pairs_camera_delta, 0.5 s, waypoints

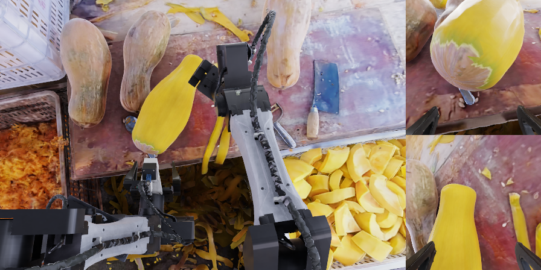R 23 -127 692, -24 -30 92, 78 51 36, 93. L -127 81 719, -4 -79 62, 100 1 8, 93. Camera 1078, 1 -26 -96

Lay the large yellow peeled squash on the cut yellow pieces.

R: position x=-21 y=-29 z=+11 rotation rx=+3.2 ry=-3.7 rz=+2.0 | L: position x=+3 y=-5 z=-7 rotation rx=+7.6 ry=+3.4 rz=-2.3
